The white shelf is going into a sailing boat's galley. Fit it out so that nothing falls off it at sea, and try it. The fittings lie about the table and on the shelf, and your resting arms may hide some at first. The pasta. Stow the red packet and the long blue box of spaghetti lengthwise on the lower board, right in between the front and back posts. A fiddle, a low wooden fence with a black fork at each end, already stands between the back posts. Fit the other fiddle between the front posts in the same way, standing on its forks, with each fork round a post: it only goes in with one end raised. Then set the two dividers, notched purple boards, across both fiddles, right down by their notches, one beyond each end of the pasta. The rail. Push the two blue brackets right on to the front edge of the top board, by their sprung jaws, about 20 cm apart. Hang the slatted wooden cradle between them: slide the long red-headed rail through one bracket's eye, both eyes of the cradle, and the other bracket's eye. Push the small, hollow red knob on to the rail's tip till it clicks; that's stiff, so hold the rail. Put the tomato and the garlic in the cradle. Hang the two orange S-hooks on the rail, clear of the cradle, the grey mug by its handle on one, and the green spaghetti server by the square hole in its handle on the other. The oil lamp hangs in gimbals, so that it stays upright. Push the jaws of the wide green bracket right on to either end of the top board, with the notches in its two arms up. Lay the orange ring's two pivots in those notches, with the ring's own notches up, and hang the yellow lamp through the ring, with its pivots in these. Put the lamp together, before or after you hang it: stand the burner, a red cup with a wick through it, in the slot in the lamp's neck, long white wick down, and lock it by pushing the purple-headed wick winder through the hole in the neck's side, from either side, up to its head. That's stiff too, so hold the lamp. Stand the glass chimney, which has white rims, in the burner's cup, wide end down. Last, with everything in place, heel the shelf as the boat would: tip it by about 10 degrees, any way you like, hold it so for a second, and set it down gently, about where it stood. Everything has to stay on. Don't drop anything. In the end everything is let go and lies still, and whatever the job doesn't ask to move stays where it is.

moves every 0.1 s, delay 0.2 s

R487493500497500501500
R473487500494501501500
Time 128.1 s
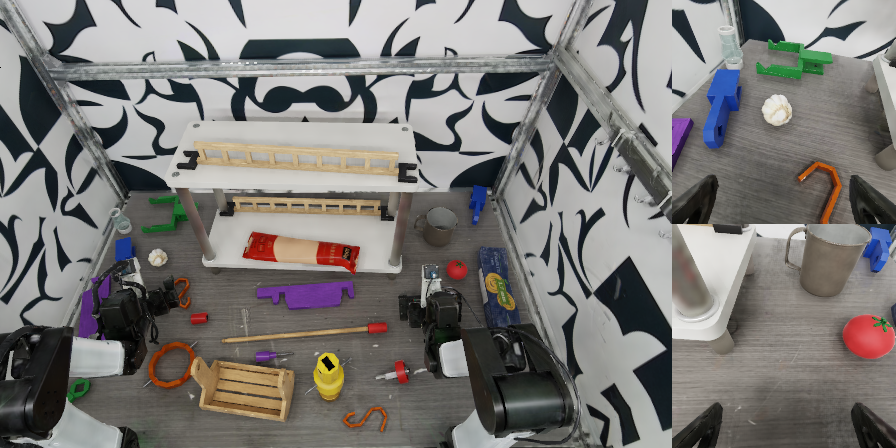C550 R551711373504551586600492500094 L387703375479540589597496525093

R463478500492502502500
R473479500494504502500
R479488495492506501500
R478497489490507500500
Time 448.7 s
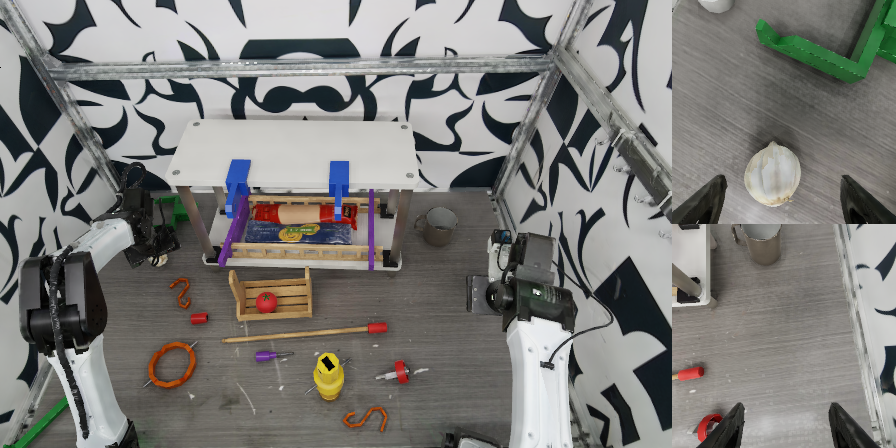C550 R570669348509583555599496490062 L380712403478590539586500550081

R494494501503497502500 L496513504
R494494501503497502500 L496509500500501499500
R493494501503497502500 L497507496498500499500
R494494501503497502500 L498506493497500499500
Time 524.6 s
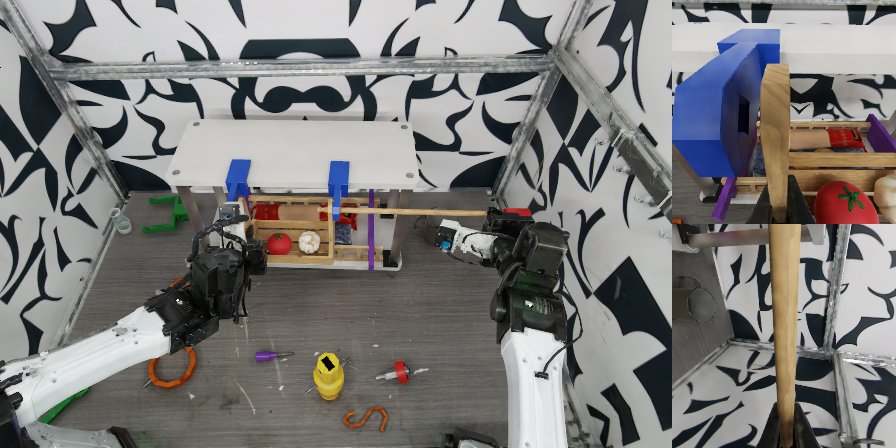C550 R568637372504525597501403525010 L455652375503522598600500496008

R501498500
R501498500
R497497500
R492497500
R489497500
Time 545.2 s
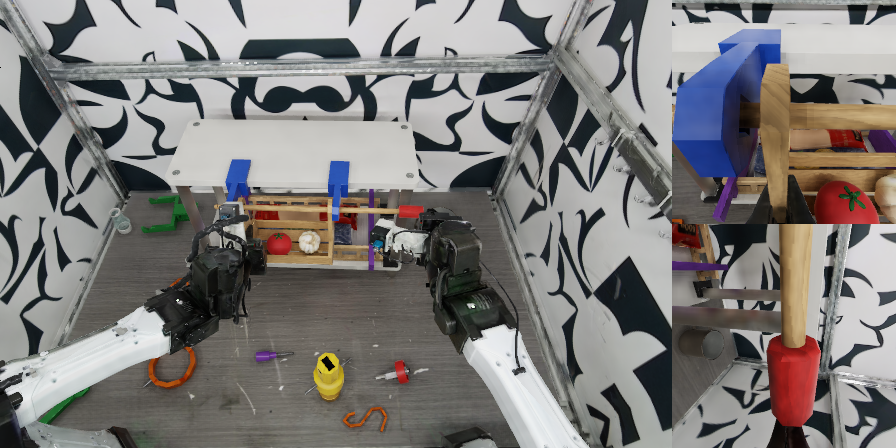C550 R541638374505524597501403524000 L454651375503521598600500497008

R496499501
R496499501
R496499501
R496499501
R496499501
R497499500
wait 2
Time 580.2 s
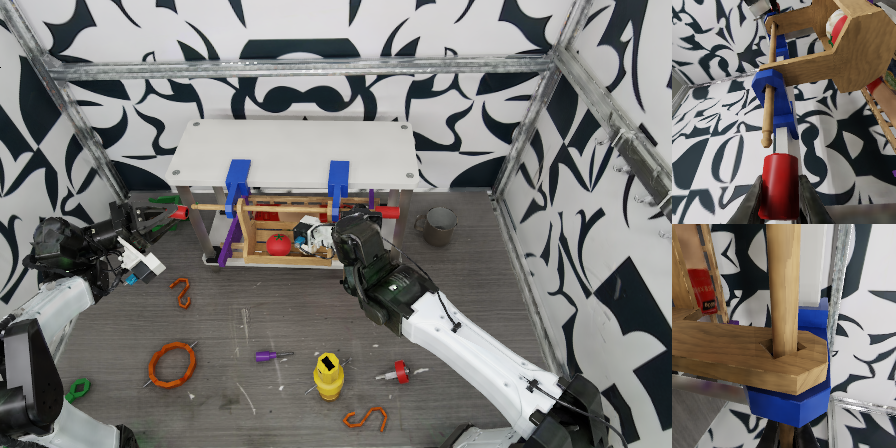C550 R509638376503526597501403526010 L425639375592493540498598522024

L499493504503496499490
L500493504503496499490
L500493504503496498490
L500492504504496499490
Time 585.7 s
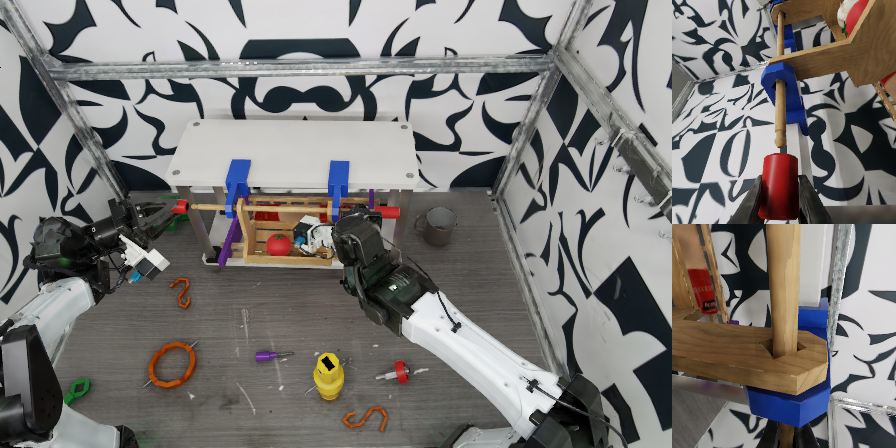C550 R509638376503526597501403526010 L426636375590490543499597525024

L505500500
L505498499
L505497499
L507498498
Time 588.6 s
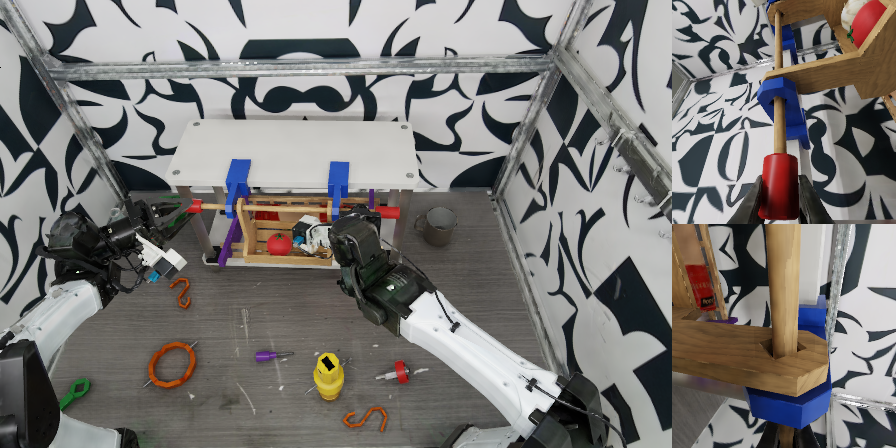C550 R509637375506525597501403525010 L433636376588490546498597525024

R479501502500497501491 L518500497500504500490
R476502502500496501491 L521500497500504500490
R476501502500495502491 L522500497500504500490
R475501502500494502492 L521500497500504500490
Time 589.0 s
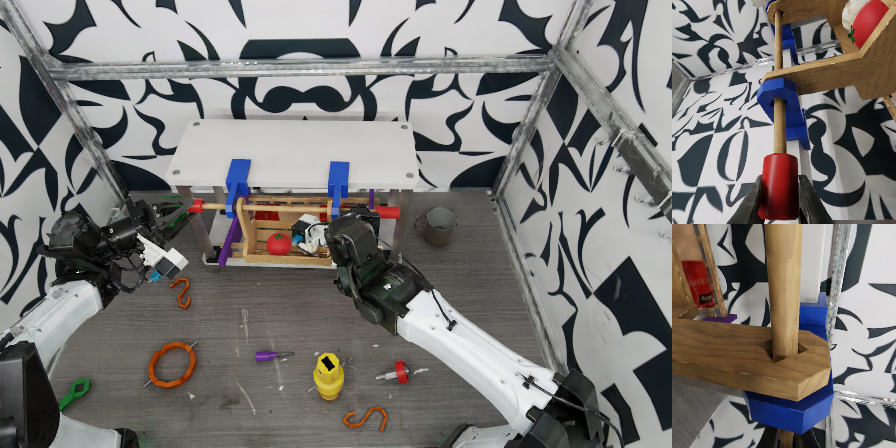C550 R509637375510525596501403525009 L433636376588490547497597525024

R474501501500492502492 L520500496500505500490
R474502501499492502492 L519500495500506500490
R473502501499491502492 L519501495500506500490
R473501501499491502492 L519501495500506500490
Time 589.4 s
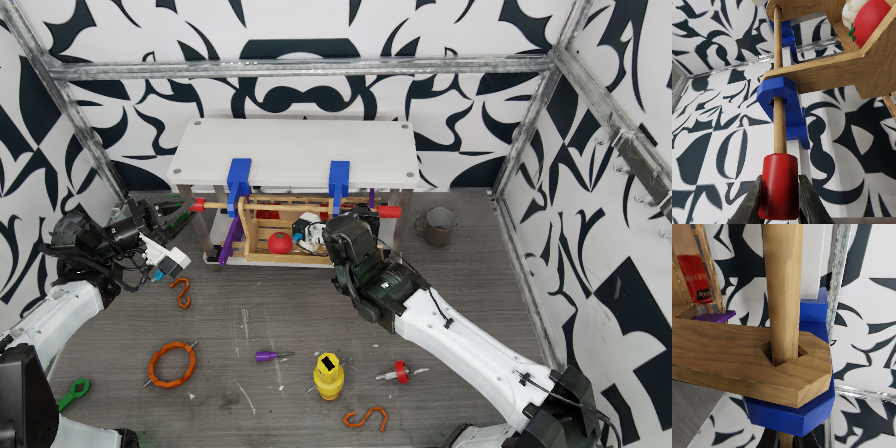C550 R510637376512524596501403524009 L433636376587490548497597524024

R473501501500491502492 L519500495500506500490
R473502501500491502492 L519500495501506500490
R473501501500491502492 L519501495501506500490
R473502501500491502492 L519500495501506500490
R473502501500491502492 L519501495500506500490
R473502501500491502492 L519500495500506500490
R473502501500491502492 L519500495500506500490
R473502501500491502492 L519500495500506500490
R472502501500491502492 L519500495500506500490
R472502501500491502492 L519500495500506500490
R472502501500491502492 L519500495501506500490
R472501501500491502492 L519500495501506500490
R472502501499491502492 L519500495500506500490
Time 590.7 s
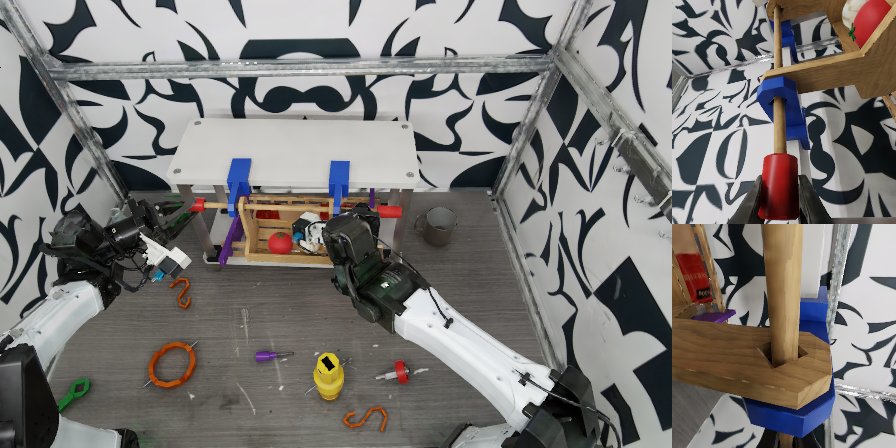C550 R510637376513524596501403525009 L433636376587490548497597524024

R472502501499491502492 L519500495501506500490
R472502501499491502492 L518500495500506500490
R472502501500491503492 L518500495500506500490
R500500500500500500492 L500500500500500500490
hold
hold
hold
hold
L500500500
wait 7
R500500500
hold
hold
hold
hold
hold
hold
R503500501 L497500501
R505500502 L495500502
R505500501 L494500502
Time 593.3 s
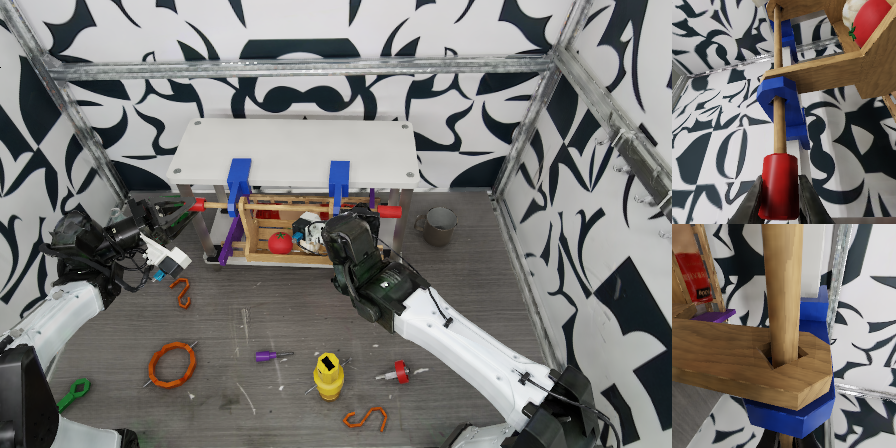C550 R510637376513525596501403525009 L433636376587490548497597524024

R508499500 L492500503
R509500500 L489499504
R509499500 L491499504
R508499499 L491499504
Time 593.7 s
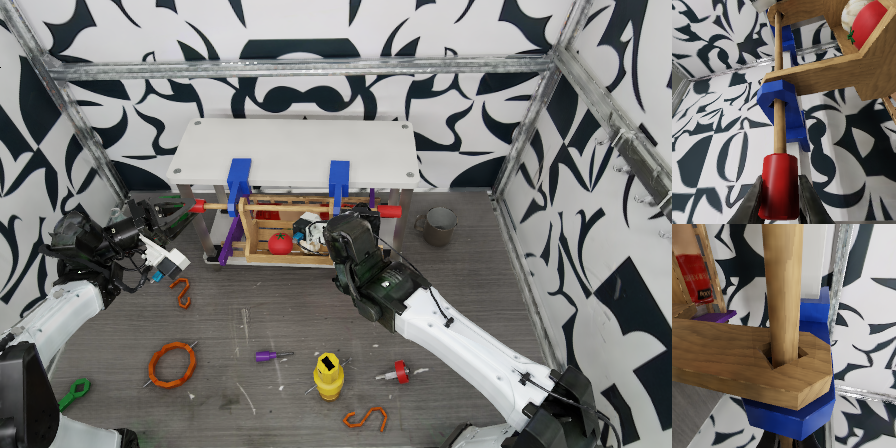C550 R510638376511525596501403525009 L434636376588490546498597525024

R508498499 L492499505499497500490
R508498499 L492500505499497500490
R508498499 L492500506499497500490
R508498499 L492499505499497500490
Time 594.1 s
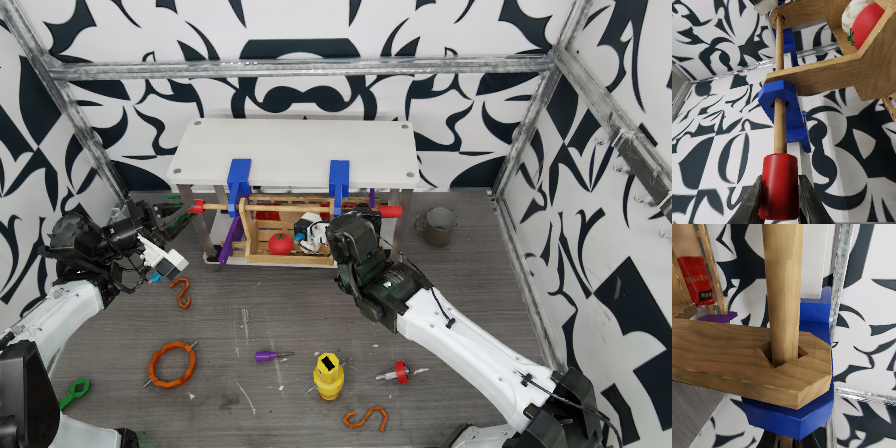C550 R510638376510525596501403525009 L433636375589490545498597526024

R508498499 L492499505499497500490
R508498499 L492500506499496499490
R507498499 L492499506499496499490
R506498499 L492499507499496499490
R506498499500503499492 L491500507498496499490
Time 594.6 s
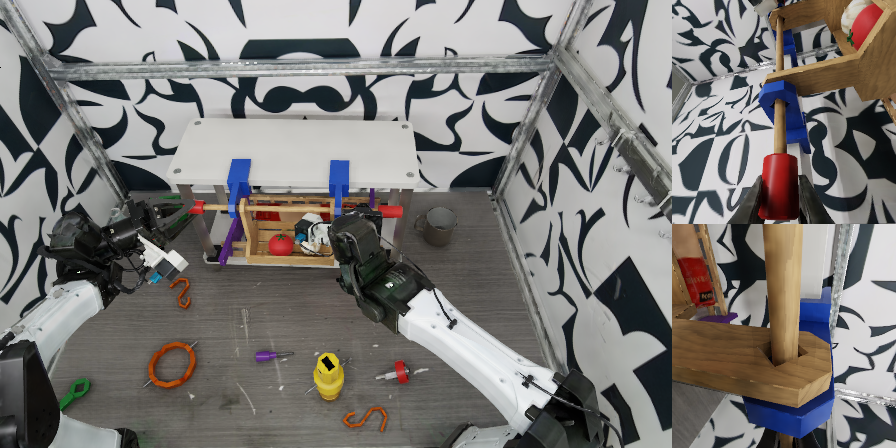C550 R510638376509525596501403525009 L433636375589490544498597526024

R506498499500503499492 L491500507498496499490
R506498499500503499492 L492500507498496499490
R506498499500503499492 L492500507498496499490
R506498499501503499492 L491500507498496499490
R506498499500503499492 L491500507498496499490
R506499499500503499492 L491500507498496499490
R506499499500503499492 L492500507498496500490
R506499499500503499492 L491500507499496500490
R506499499500503499492 L492500507499496500490
R506499499500503499492 L492500507499496500490
R506499499500503499492 L492499507499496500490
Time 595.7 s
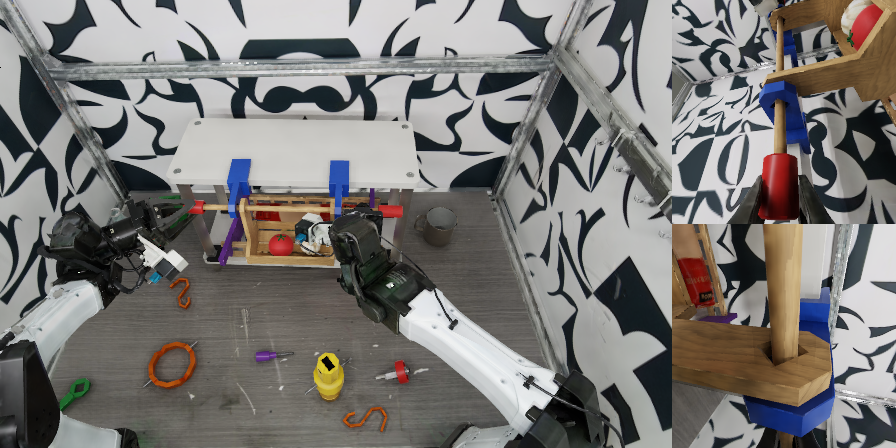C550 R510638376509525596501403525009 L433636375589490544498597525024

R506499499500503499492 L492499507499496500490
R504499500500503499492 L495499507499496500490
R502499501500503499492 L497499508499496500490
R500499502500503499492 L500499509500495500490
R500499502501503499492 L500499509500495499490
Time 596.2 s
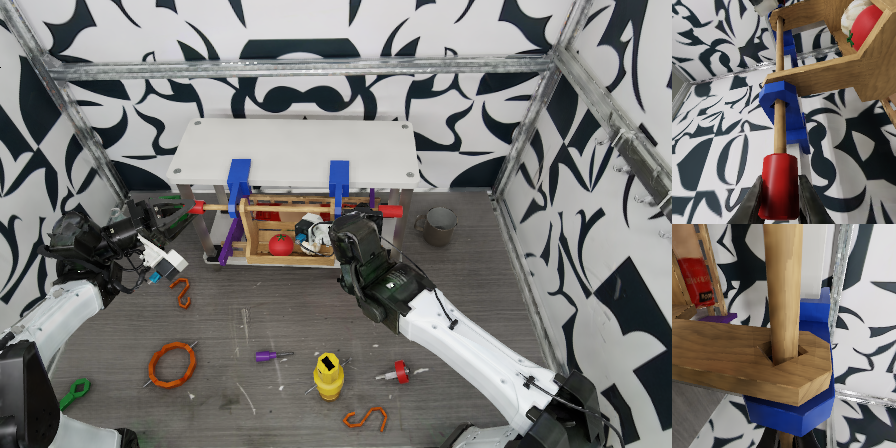C550 R510638376509525596501403525009 L433636375589491544498597524024

R500498502501503499492 L499498509500495499490
R499498502 L497498509500495499490
R500498502 L497498508500495500490
R500498502 L497498508500495500490
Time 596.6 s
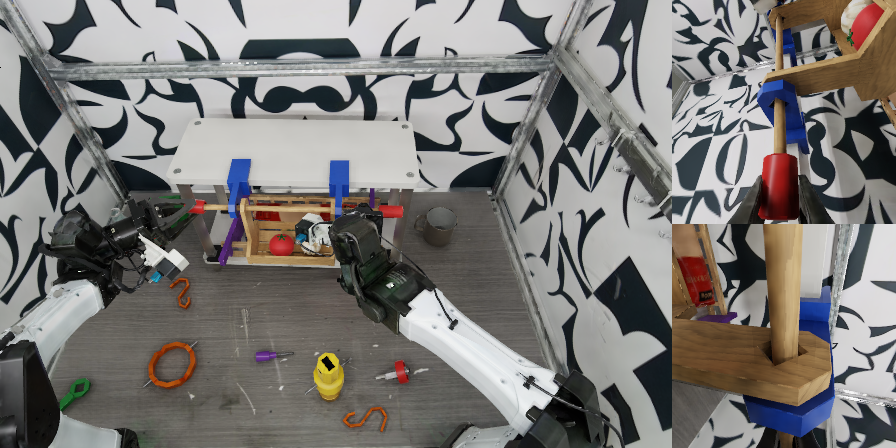C550 R511638376509525596501403525009 L434636375589491545498597524024

R499499502 L497498508500495500490
R499499502 L497498508500495499490
R499499503 L497497508500495499490
R499498503 L497497508500495499490
R499499503 L497497508501495499490
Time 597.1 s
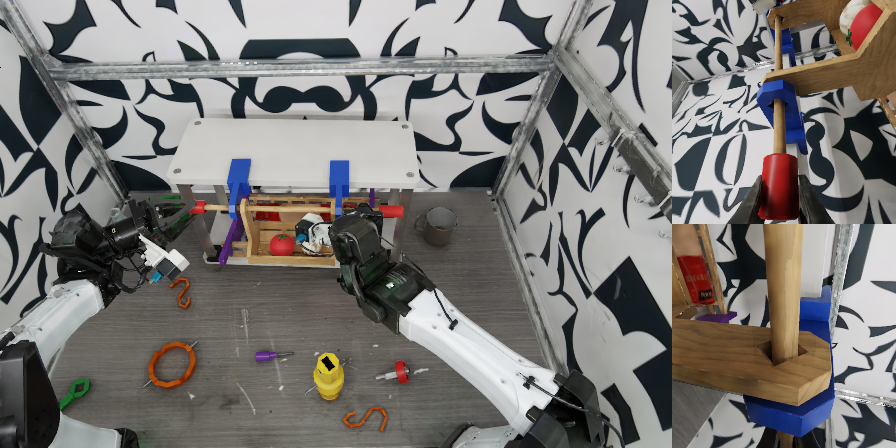C550 R511638376509525596500403525009 L434637376589491545498597524024

R499499502 L497497508501495499490
R499499502 L497497508501495499490
R499498503 L497497508500495499490
R499499503 L497497508500495499490
R499499503 L497497508500496499490
R499499503 L497497508501496499490
R499499503 L497497508500496499490
R499499503 L497497507500496499490
R499499502 L497497507500496499490
R499499503 L497497507500496499490
R499499503 L497497507500496499490
R499500503 L497497507500496499490
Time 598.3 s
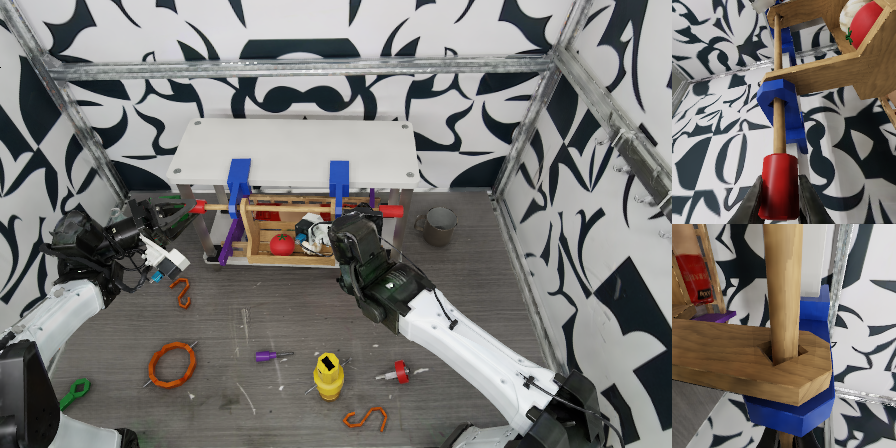C550 R511637376510525596500403525009 L434637376589491545498597524024

R499500503 L497497507500496500490
R499500503500501501536 L497497507500496500536
R499500503500501501536 L497498506500496499536
R498501503500501501524 L497497506500496499527
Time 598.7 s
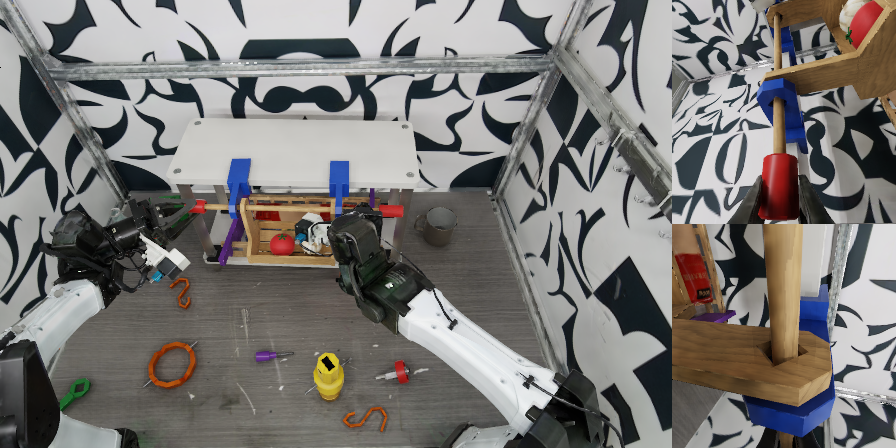C550 R511637376511524596500403525019 L434637376588491546498597524030

R495505503 L498497504
R494506503 L499498503
R493507503498497500500 L499498503
R492507503498496500500 L499498502
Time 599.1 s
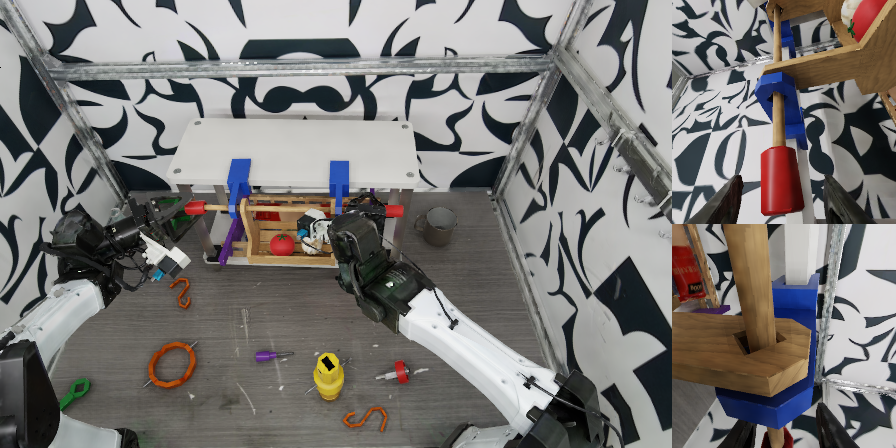C550 R513636376514523596502403523044 L433636377587491548498597524058

R492507503498496500500 L499498502
R492507503498496500500 L499498502
R492507503498496500500 L499498502
R492507503498496500500 L499498502
R492507503498496500500 L500498502
R493506503498497500500 L500498501
R495504502
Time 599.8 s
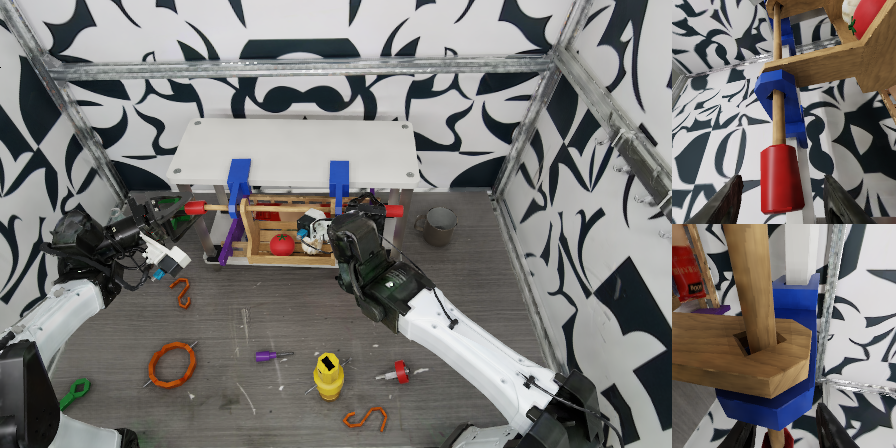C550 R512636376513523596502403523044 L433636377587490549498597524058

R497502501
hold
hold
hold
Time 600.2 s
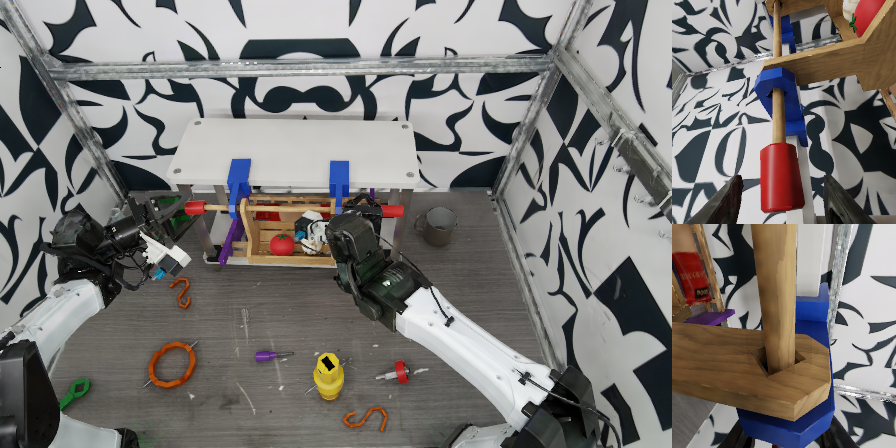C550 R511637377512525596501403525044 L433636378587490549498597524058

R500496486 L488500493501501501500
R501493472 L475502487
R503491460 L465505480
R507489453 L461509474499502500500
R512495465499503499500 L476508475499504500500
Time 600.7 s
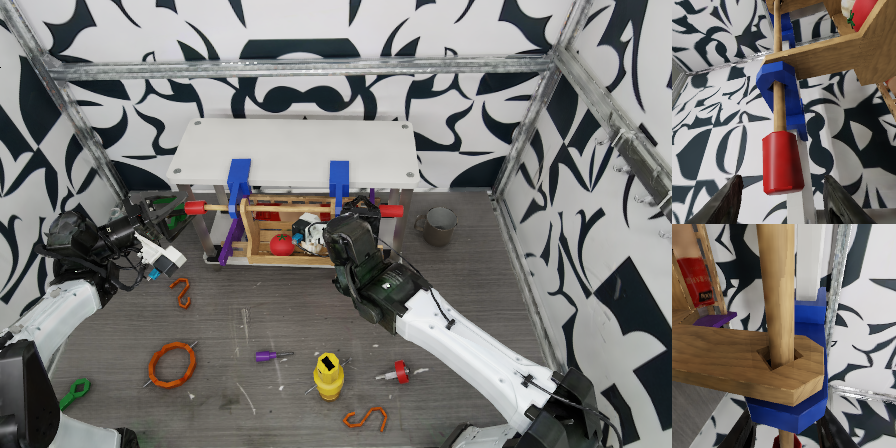C550 R508635372509524597502403524044 L427637377586490551497597524058

R525509474496508503500 L486514481493503497500
R536519479493512508500 L490523488486500494500
R544525479491514513500 L488533494480496491500
R550527479491516516500 L486536497477493490500
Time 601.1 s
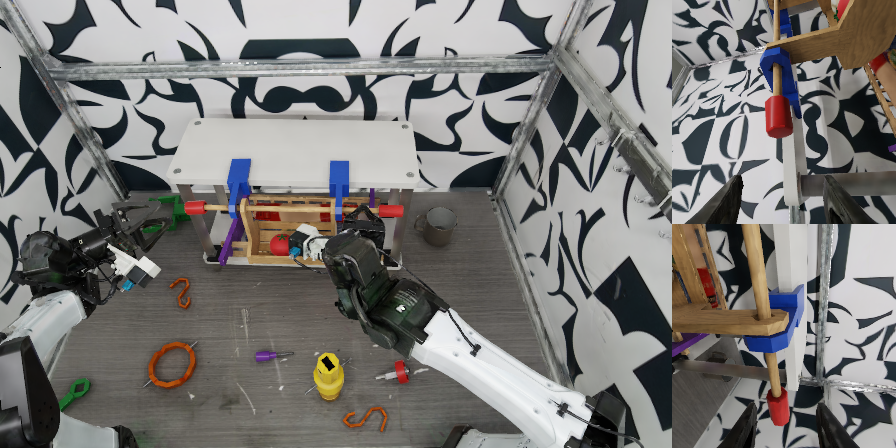C550 R511632363509525596510404524044 L419640372585490551499598520058

R551529480491516517500 L485535499476491489495
R547532481490515518500 L484534500475490489495
R543534483489514519500 L482535502475489488495
R541535484489513520500 L481537502474489488500
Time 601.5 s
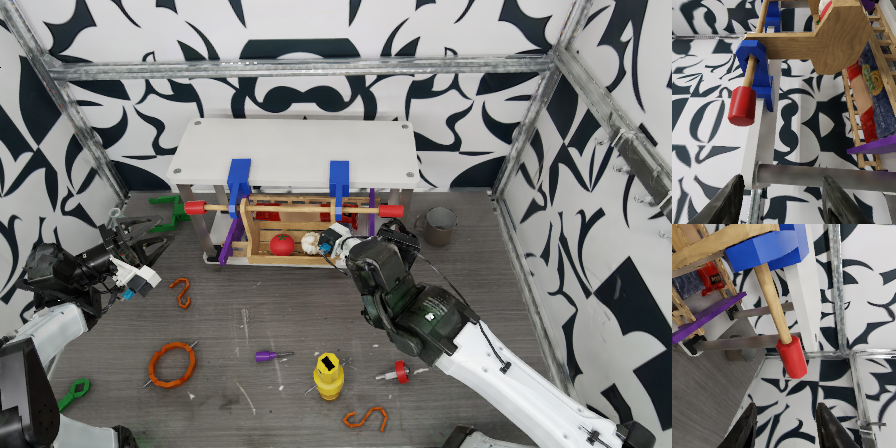C550 R525636358518533593533409526044 L416650372581494559508600499054

R538536485488512520500 L482539502473489487500
R536536486488511520500 L482538501474489488500
R532535487489511521500 L483539500474489488500
R529535488489510521500 L483540499474489488500
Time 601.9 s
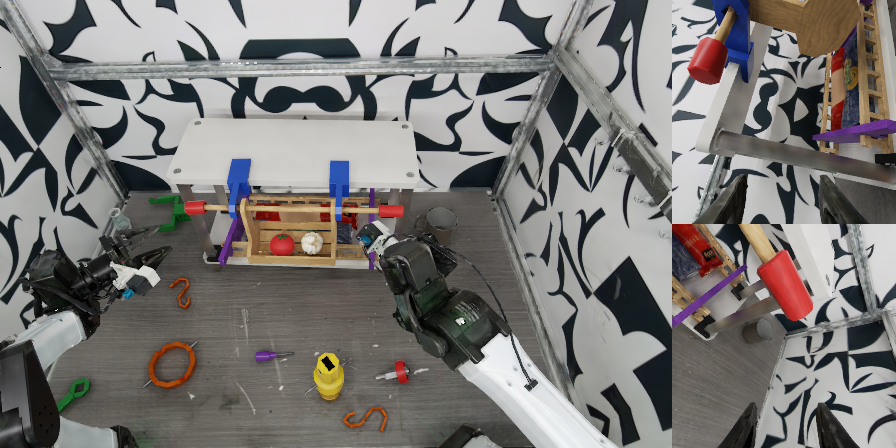C550 R539642356524544587557421524044 L411660374574501568520595477052

R526535488488509521500 L484540499474489487494
R524534489488509522500 L484541498473489487494
R521534489488509522500 L483543499473489487495
R518534489489508522500 L483545498473490486500
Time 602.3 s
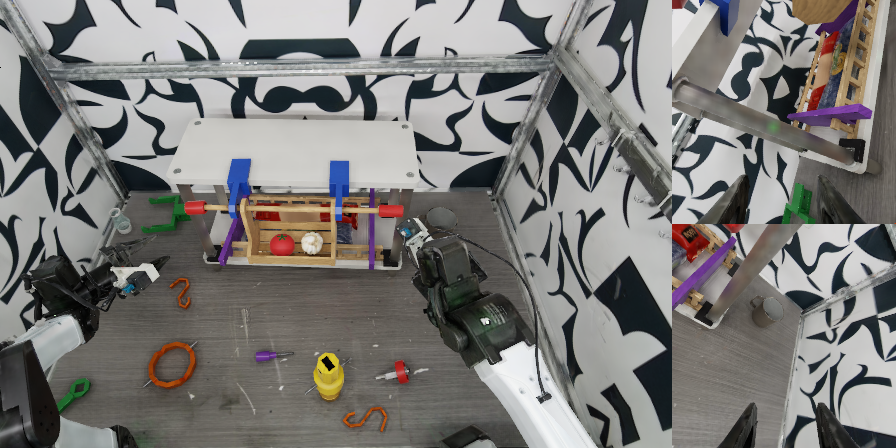C550 R551648354525555580576438519044 L406669376566511575532585459046

R516534489489508523500 L484546498473490486500
R515533489489508523500 L485544498473490486500
R514532489489508523500 L485541498474490487495
R512533490488508524500 L484539499475490487495
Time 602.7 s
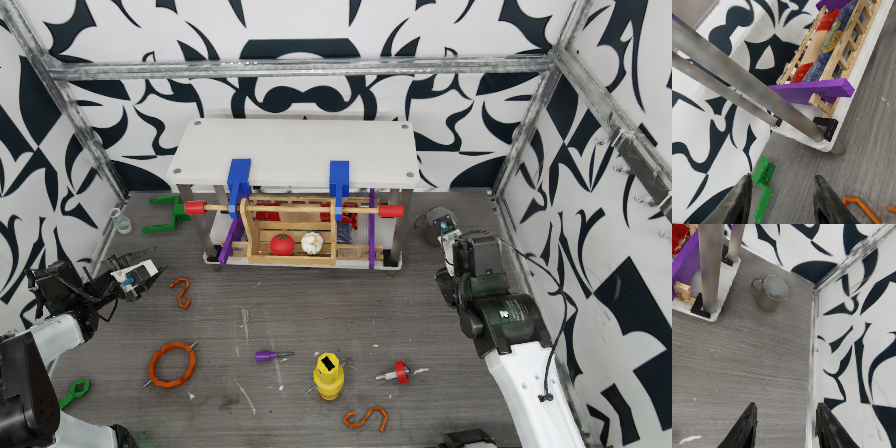C550 R560654353523565573590457510044 L401681376559523577547568444045

R510533490488508524500 L483536500476490487500
R509532489488508524500 L484535500476490487500
R507528489489508524500 L484535499476490487500
R507526489489508525500 L485534499476490487500
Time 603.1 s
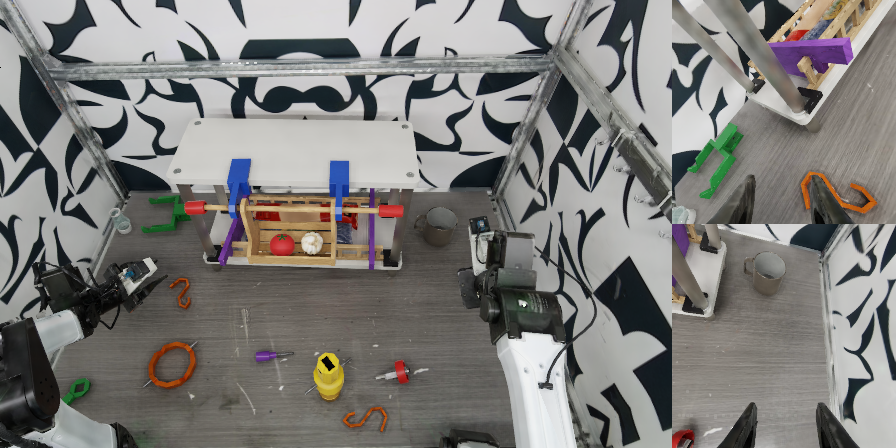C550 R568661352517574565598478499044 L397693377554536576560547435040

R500519491492504519500 L489524498483492490500
R494511492495500512500 L491522497485493491494
R488505493497497507500 L491520497486494491494
R490504493497497504500 L490521499486494491500
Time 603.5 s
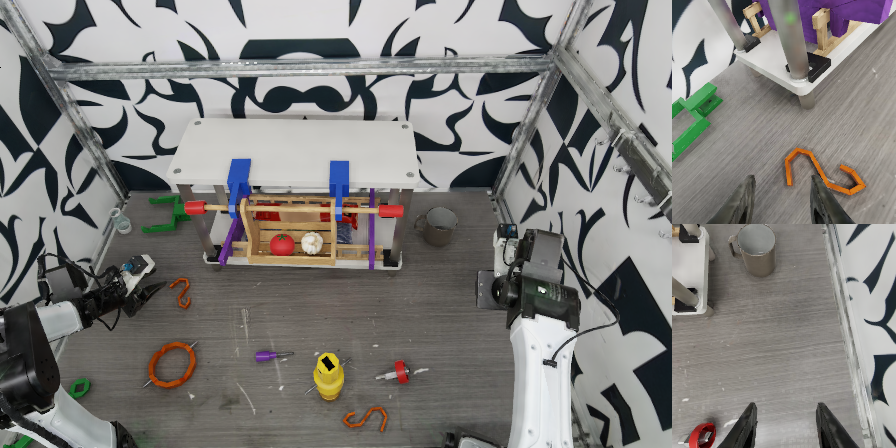C550 R573666350509581558599496490044 L393702377551547572569527433037

R491503494498498503500 L492515498490495493500
R493503494498498502500 L495513497492496493500
R493504494497498502500 L496511497493497494500
R493503494497498502500 L495511498493497494500
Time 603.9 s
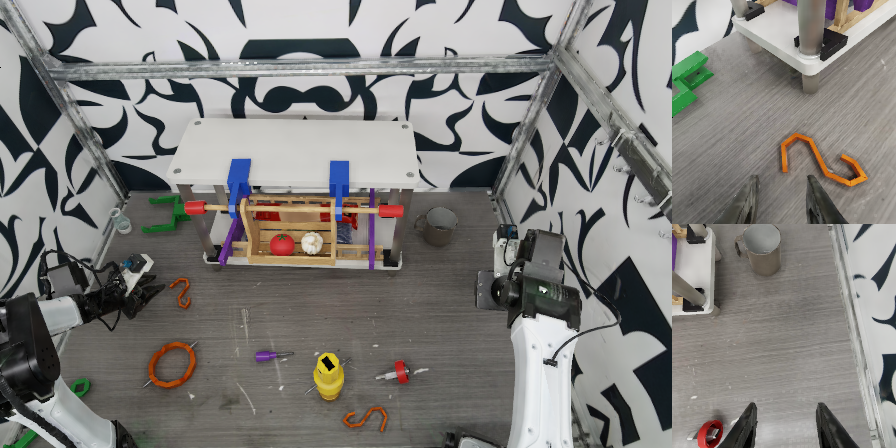C550 R572666350507581558599498490044 L391707378550553569574516435035

R493503494497498502500 L494510498493497494500
R493504494497497502500 L495509498494497494500
R493505494497497502500 L495510498494497494500
R493505493497497502500 L496510498494498495500
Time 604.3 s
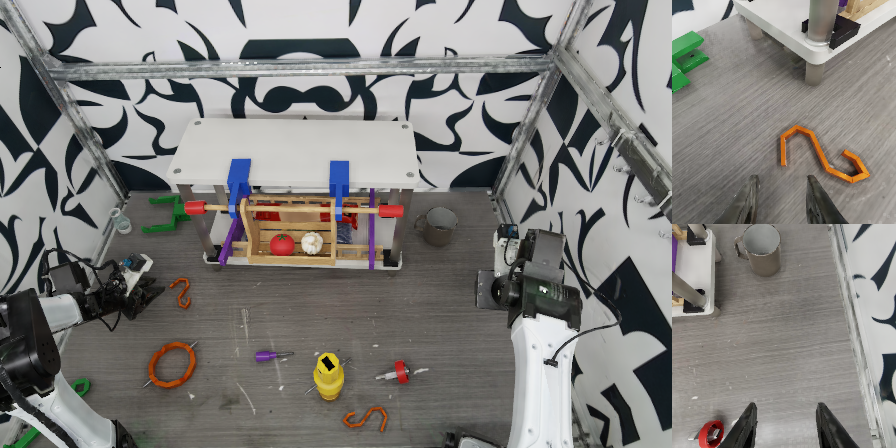C550 R572666350507581558599498490044 L389710378549556567577509436035

R494505493497497501500 L497507498496498496500
R494505493497497501500 L498503498498499496500
R493505493497497501500 L499502497499500497500
R494505493497497501500 L499501497499500497500
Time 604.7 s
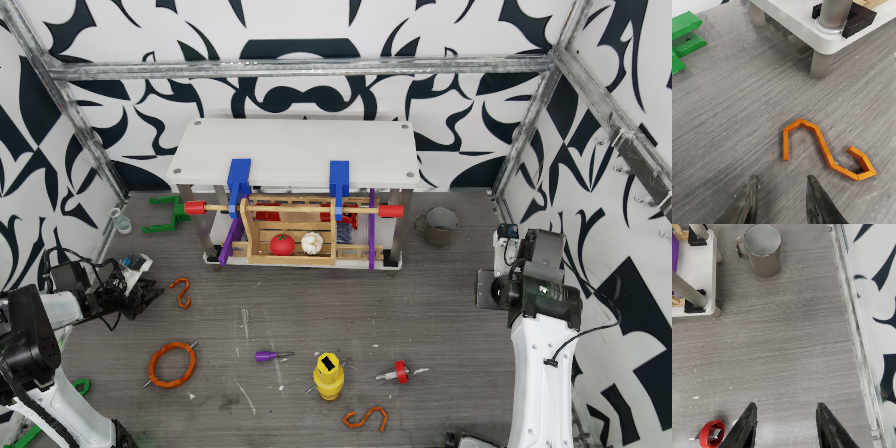C550 R572666350507581559599499490044 L388712378549558565578505438035

R494505493497498501500 L499501497500500497500
R494505493497498501500 L499501498
R494505493497497501500 L499501498
R494505493497498501500 L499500498
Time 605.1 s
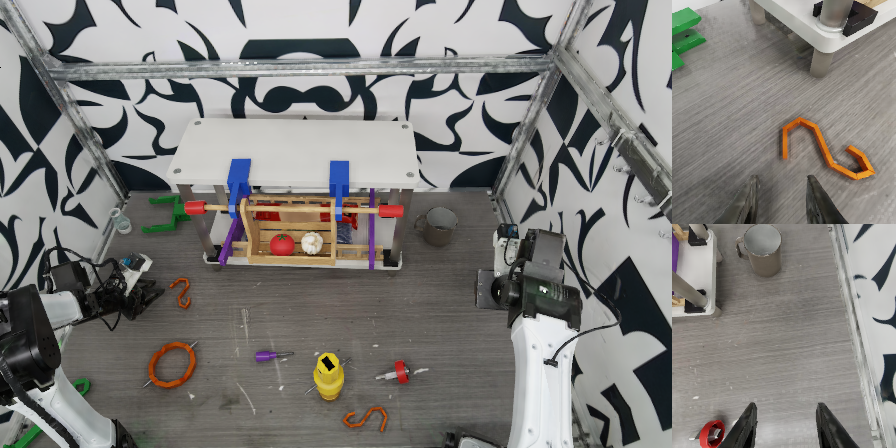C550 R572666350507581559599499490044 L388712378549558565578504438035

R494505493497498501500 L499501498
R494505493497498501500 L499500498
R494505493497498501500 L499501498
R494505493497498501500 L499501498
R495505494497498501500 L499501498
R496504495 L499500498
R497503496 L499501498
R497502497
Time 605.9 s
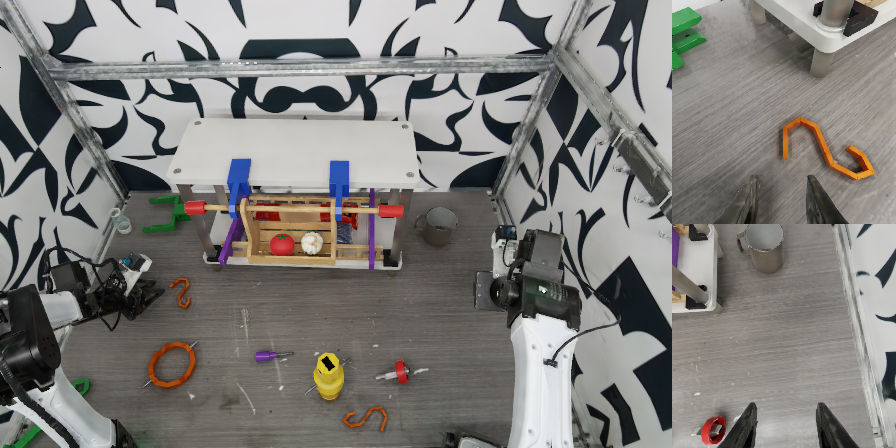C550 R571667349506582557600499490044 L388712378549558565579503438035

R497502498 L502500499
R498502498 L502500499
R498502498 L502499499
R498502498 L502499499
R498502498 L502499499
R498502498 L502500499
R498502498 L502499499
R498502499 L502499499
R499502499 L502499499
R499502499 L502499499
R499502499 L501500500502501500500
R499502499 L500501502504501502500
R499502499 L505508507504500502500
R499502499 L511515511503499501500
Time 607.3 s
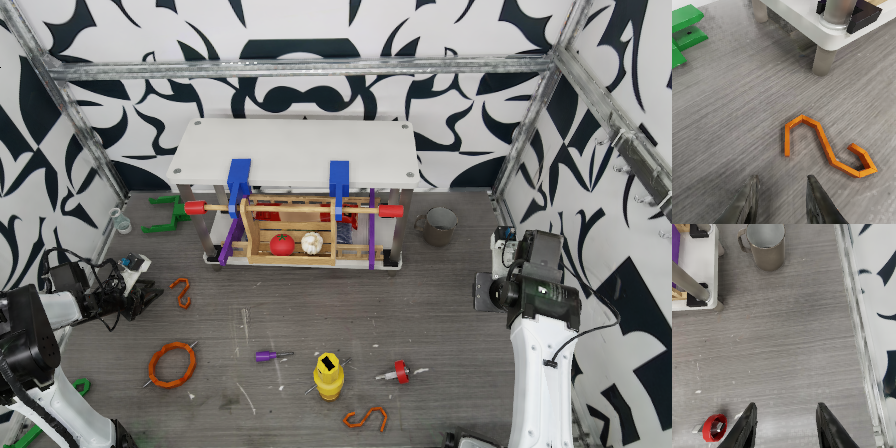C550 R571667349506582557600499491044 L388712378548558566579504439035

R499502499 L512516514502499501500
R499502499 L512511517503500501500
L506503515504499501500
L504501514504499501500
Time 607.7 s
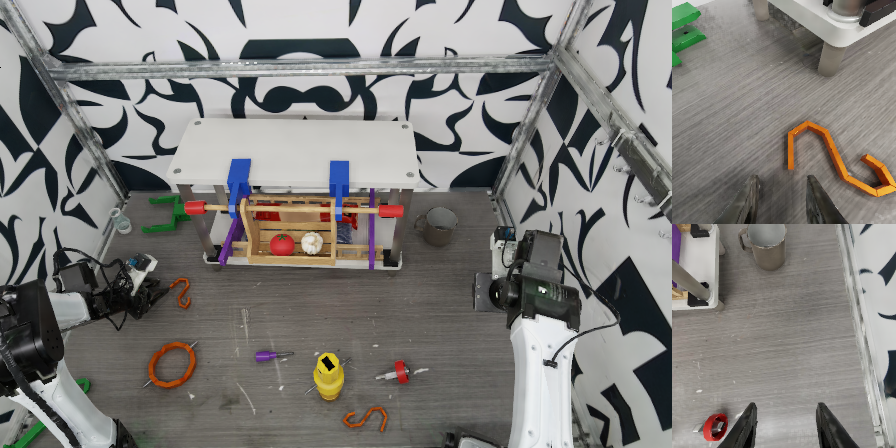C550 R570667349505582557600500491044 L390717381547558567579506439035

R500502499 L505501513503500501500
L506502512
L505502510
L504501505501500499500
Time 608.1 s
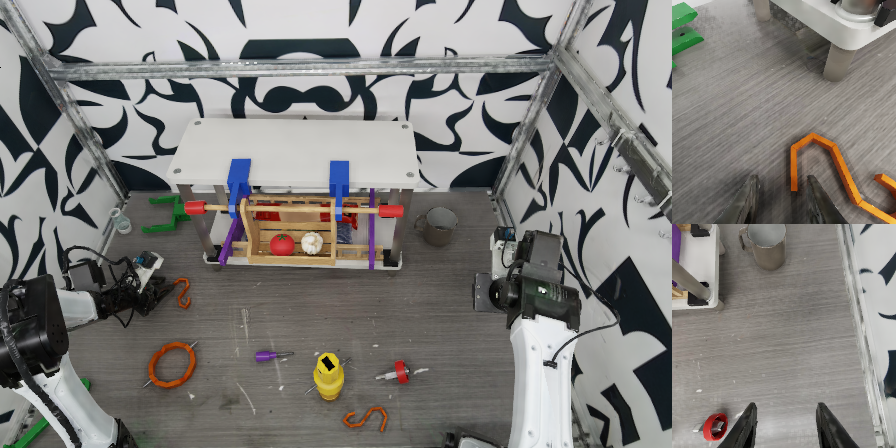C550 R570667349505582557600500491044 L392718384547557567579506440035

L504501500500500498500
L505501497499501497500
L506503495498502496500
L506503495498502497500
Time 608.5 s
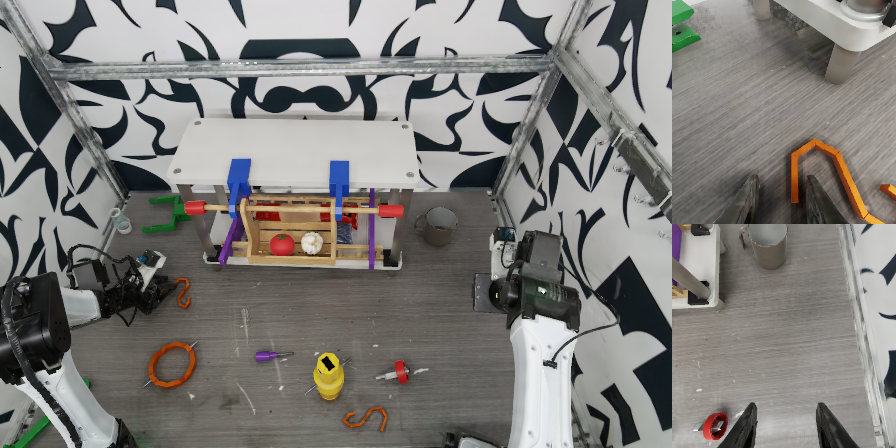C550 R570667349505582556600500492044 L392719385546557567580505440035

L506502496498502497500
L505501497499502497500
L505500498500502497500
L505500498500502497500
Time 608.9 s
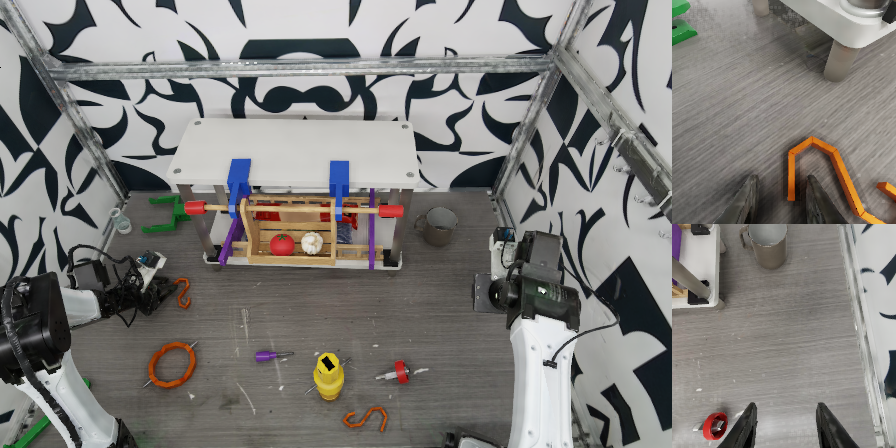C550 R570667349505582556600500492044 L392719384547558566580504440035

L505500498500502497500
L505500498500502497500
L505500498500502498500
L506500498500502498500
L505500498
L504500498
L504500498
L504500498
L504500498
L504500498
L504500498
L503500499
L502501499
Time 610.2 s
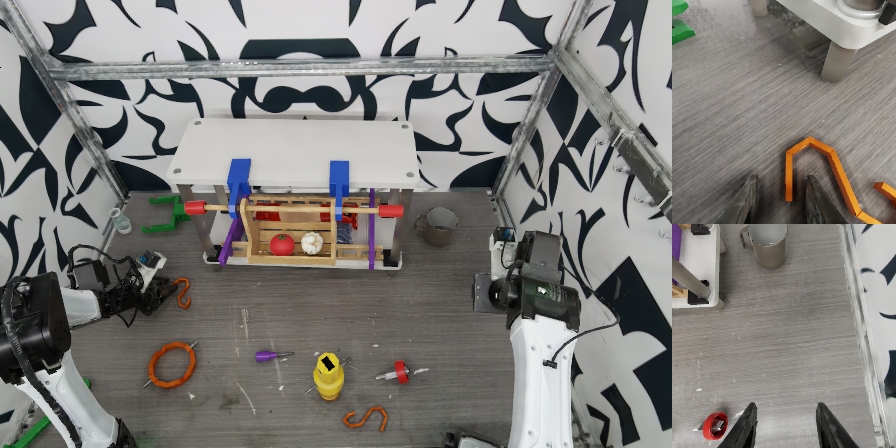C550 R570667349505582556600500492044 L393719384548558566580503440035

L502501499
L501501499
L501501499
hold
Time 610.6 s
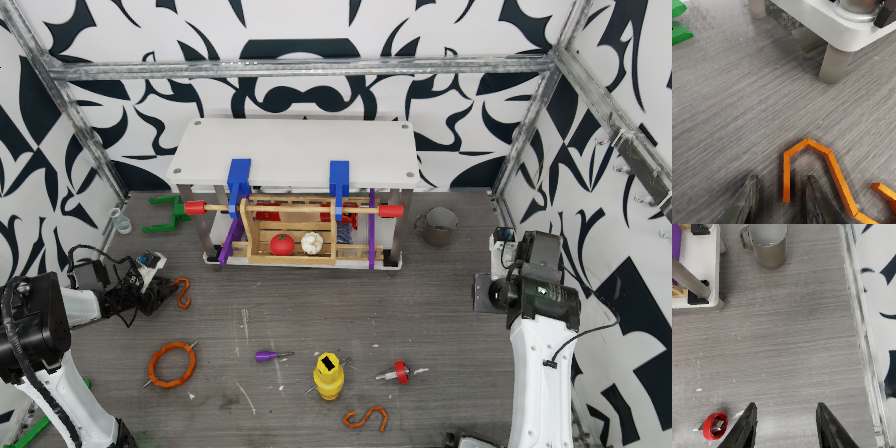C550 R570667349505582556600500492044 L393719384549557566579502439035

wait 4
L501501499500500500466
L501501499500500500466
L501501499500500500488
hold
hold
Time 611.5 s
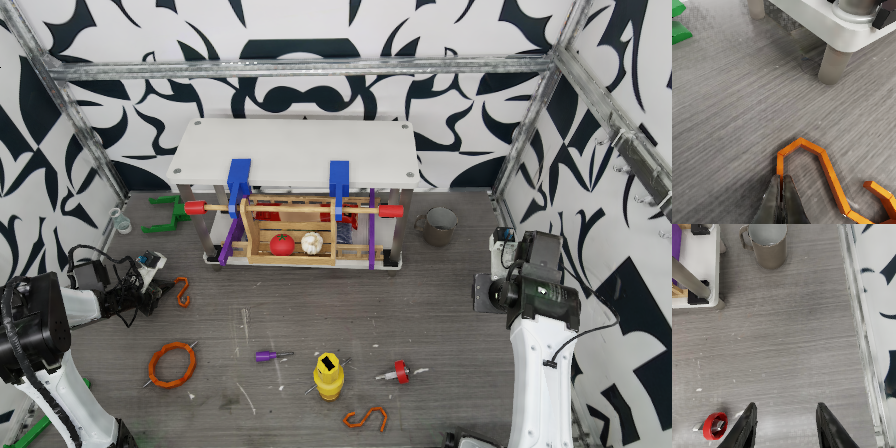C550 R570667349505582556600500492044 L393719384549557566579502439003

hold
hold
hold
hold
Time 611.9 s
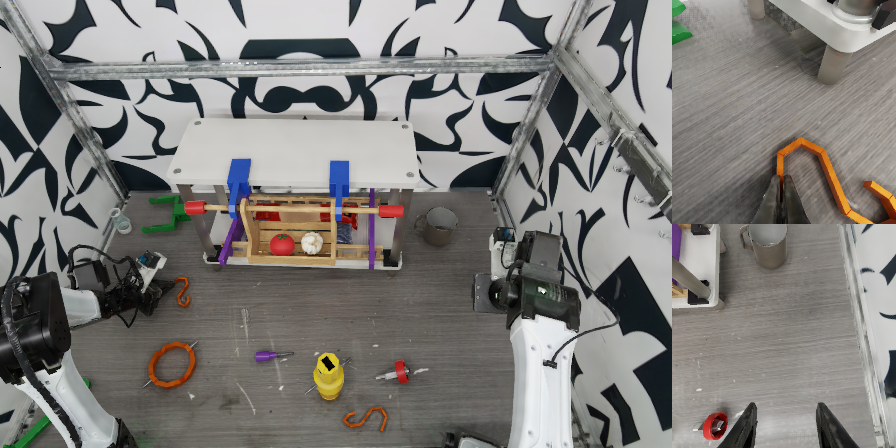C550 R570667349505582556600500492044 L393719384549557566580502439003

hold
L500485499
L500469499
L502454498499500499498
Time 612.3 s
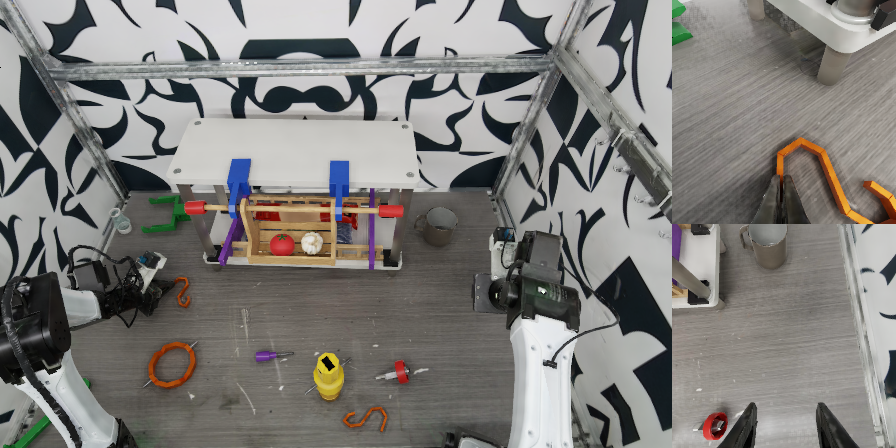C550 R570667349505582556600500492044 L393719384549557566580501439003

L501440501500499499498
L507438498498495494498
L515444490492492488498
L522451482487489483498
